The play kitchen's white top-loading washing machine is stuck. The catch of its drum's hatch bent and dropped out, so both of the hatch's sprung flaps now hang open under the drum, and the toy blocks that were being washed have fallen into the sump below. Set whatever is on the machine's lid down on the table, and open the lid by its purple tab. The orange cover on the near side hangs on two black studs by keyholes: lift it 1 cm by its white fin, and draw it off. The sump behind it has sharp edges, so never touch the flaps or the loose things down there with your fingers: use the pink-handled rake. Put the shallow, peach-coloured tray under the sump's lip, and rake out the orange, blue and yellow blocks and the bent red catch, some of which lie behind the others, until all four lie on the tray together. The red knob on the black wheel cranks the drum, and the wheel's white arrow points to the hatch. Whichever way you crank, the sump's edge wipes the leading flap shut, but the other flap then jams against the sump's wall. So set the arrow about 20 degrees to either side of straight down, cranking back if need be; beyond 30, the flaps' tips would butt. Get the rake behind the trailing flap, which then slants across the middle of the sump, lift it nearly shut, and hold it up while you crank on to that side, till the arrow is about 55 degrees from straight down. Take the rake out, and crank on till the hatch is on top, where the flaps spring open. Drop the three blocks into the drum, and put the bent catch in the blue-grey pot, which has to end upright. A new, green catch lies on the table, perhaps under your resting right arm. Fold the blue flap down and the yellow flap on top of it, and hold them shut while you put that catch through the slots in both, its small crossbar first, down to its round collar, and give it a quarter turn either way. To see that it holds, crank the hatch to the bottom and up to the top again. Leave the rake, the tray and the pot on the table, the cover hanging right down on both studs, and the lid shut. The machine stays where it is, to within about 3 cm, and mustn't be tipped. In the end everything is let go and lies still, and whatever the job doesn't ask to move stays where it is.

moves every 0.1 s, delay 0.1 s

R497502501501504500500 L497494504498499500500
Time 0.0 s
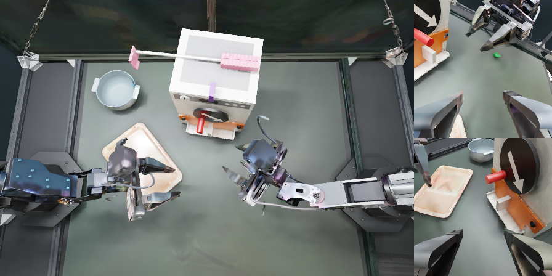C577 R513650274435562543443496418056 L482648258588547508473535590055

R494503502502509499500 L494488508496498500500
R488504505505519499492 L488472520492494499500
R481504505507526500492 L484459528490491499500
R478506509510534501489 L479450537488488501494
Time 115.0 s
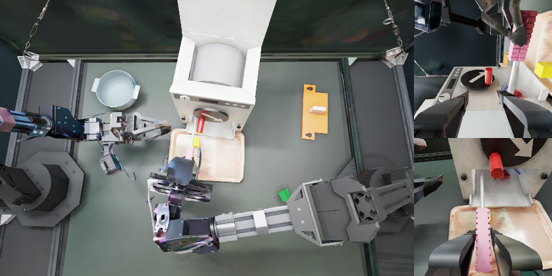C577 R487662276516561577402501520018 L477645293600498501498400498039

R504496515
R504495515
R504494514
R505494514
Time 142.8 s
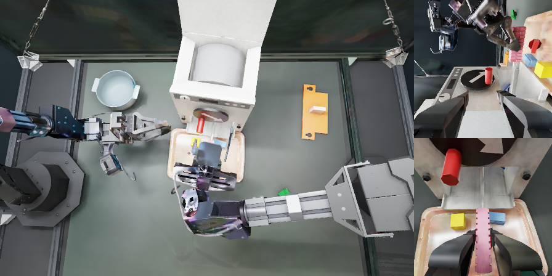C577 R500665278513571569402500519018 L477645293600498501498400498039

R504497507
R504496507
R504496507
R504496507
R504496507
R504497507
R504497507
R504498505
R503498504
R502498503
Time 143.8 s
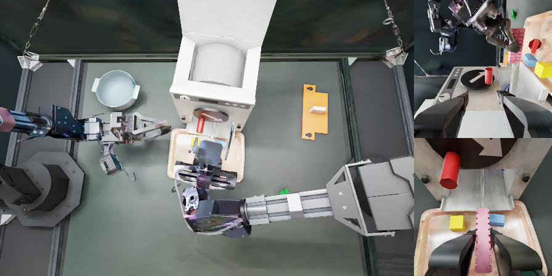C577 R501664279514571569402500519018 L477645293600498501498400498039

R502497503
R502498503
R503498504
R503498504
R503498504
R502498503
R502499503
R502498503
R502499503
R502499502
R501499502
R501498502
R501499502
R502499503
R501499502
R501499503
R501499503
R501499502
R501499502
R501499503
R501499502
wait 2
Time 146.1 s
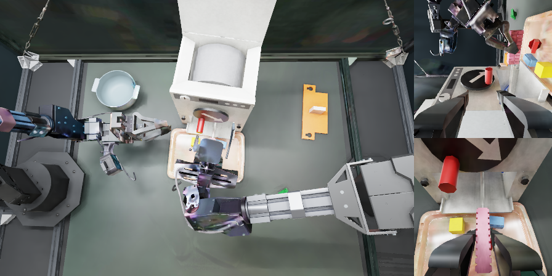C577 R501664280514571569402500520018 L477645293600498501498400498039

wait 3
R498501500
R497501501
R492500502
R488501502
R486502503
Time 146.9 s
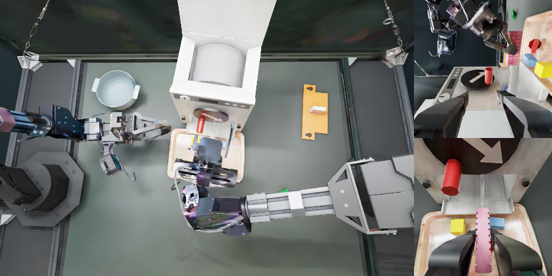C577 R500663281514571569402500519018 L477645293600498501498400498039

R485504502
R485504501
R486504501
R486504498
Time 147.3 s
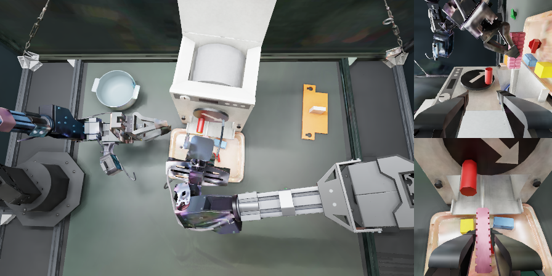C577 R496663281514571569402500519018 L477645293600498501498400498039

R487504496
R488503492
R489503489
R489503484
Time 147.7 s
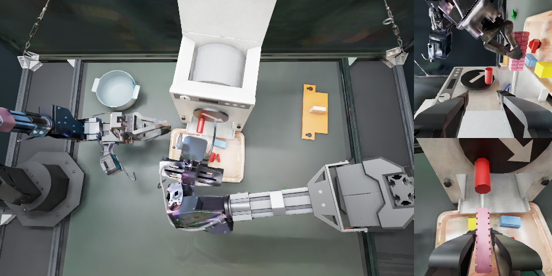C577 R492663281515571569402500520018 L477645293600498501498400498039

R489504480
R489504477
R489503476
R490503474
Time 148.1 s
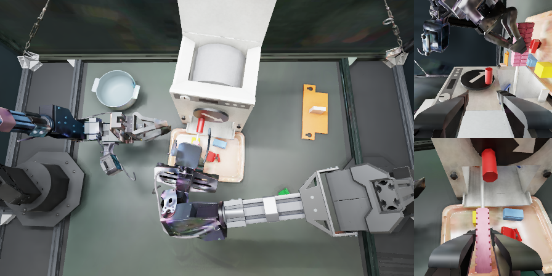C577 R489663276515571569402500521018 L477645293600498501498400498039

R491504473
R493503473
R494503473
R495502478
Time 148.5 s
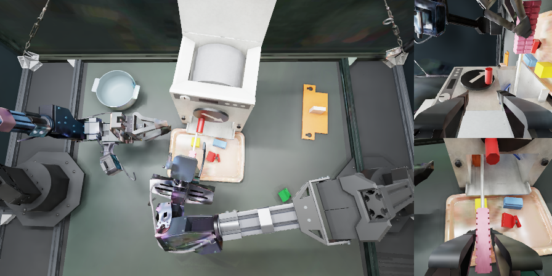C577 R488663270515571569402501520018 L477645293600498501498400498039

R495503482
R496503488
R497504492
R497503492
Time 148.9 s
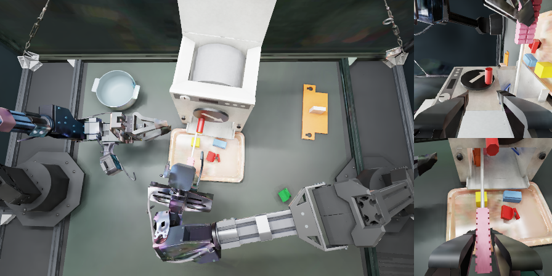C577 R487663267515571569402501520018 L477645293600498501498400498039

R498503493
R498502493
R498503493
R498503493
R498503493
R498503494
R499502495
R499500497
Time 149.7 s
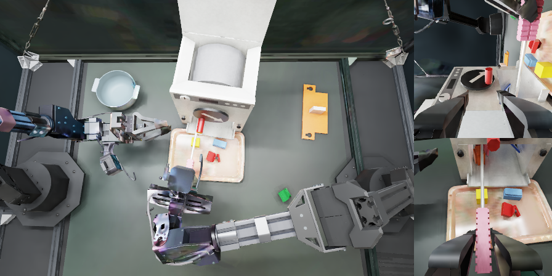C577 R487664265514571569402501519018 L477645293600498501498400498039

hold
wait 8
R501501497
R502500494
R503501488
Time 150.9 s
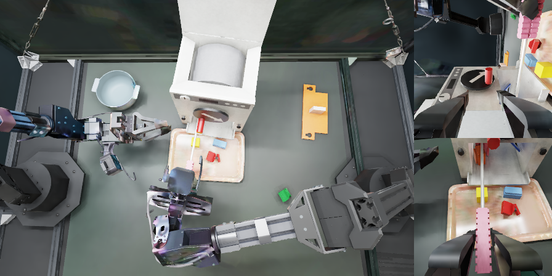C577 R486664264514571569402501519018 L477645293600498501498400498039

R504501483
R505501477
R505500473
R506501473
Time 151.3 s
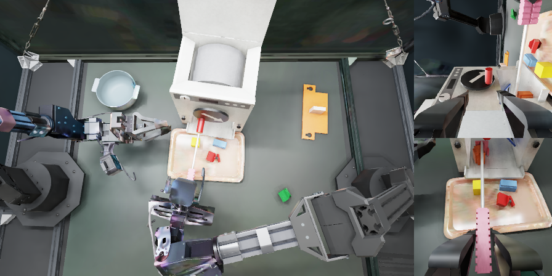C577 R488664257514571569402501519018 L477645293600498501498400498039

R506501473
R506501474
R506501474
R506501474499500500490
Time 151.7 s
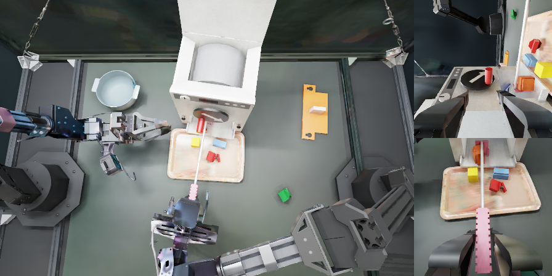C577 R490664247514571569402501519018 L477645293600498501498400498039

R506501474
R506501474499498500490
R506501474500497500490
R506500474500496500490
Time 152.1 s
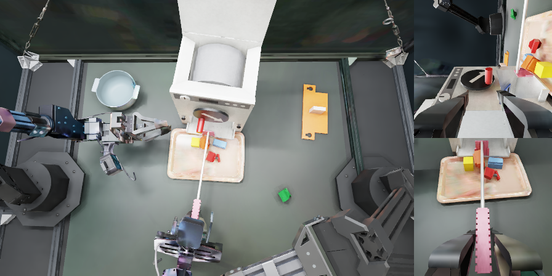C577 R492664237512572568401501517018 L477645293600498501498400498039

R506500473500496500490
R505500476500496500490
R504501478500496500490
R503500485
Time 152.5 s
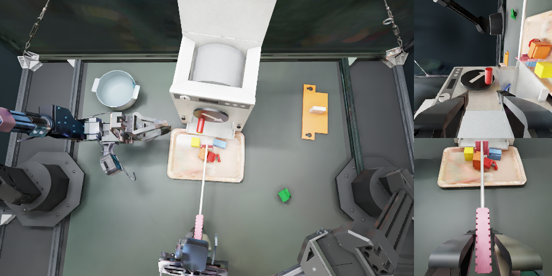C577 R494664228508572569401501511018 L477645293600498501498400498039

R502501490
R501501496
hold
hold
